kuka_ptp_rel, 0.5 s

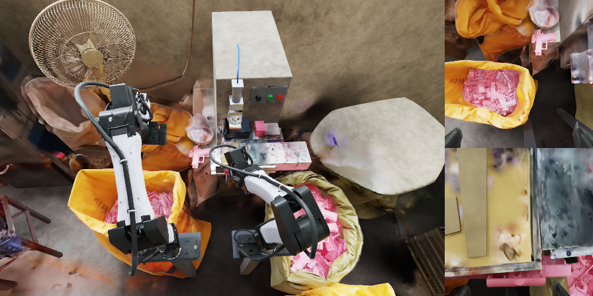R joints 24 74 31 -18 22 20, 282 -114 13, 57 -16 -81, -7 -99 14, 63. L joints 12 77 99 -83 6 12, 279 212 275, 49 1 -87, -2 -100 -3, 92. Camera -176 1 888, 55 -3 -84, -5 -100 1

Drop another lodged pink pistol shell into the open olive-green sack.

R: PTP_REL {A1 -0.72, A2 1.78, A3 -0.41, A4 2.41, A5 -0.35, A6 -0.68}
R: GRIP(63.8)
